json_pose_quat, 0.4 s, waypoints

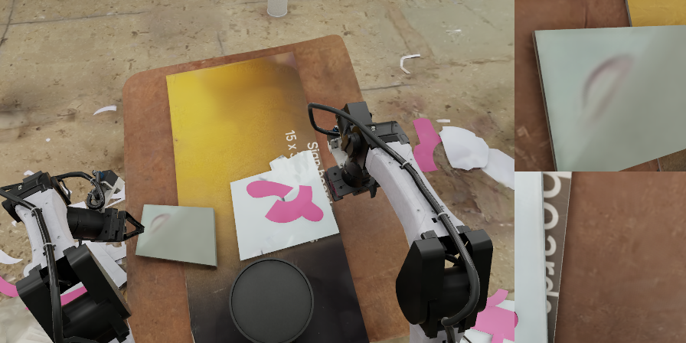R 456 -162 297, 21 -8 -97, 24 -96 13, 62. L 415 327 257, 23 -56 -79, -28 -82 50, 53. Camera 21 76 1038, 56 -4 -83, -8 -100 0
{"right": {"position": [0.456, -0.162, 0.297], "rotation": [0.051, 0.985, 0.128, 0.102], "gripper": 0.062}, "left": {"position": [0.415, 0.327, 0.257], "rotation": [0.283, 0.941, -0.101, 0.153], "gripper": 0.053}}

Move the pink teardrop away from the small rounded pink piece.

{"right": {"position": [0.425, -0.088, 0.289], "rotation": [0.067, 0.907, 0.409, 0.079], "gripper": 0.060}, "left": {"rotation": [0.284, 0.941, -0.101, 0.154]}}
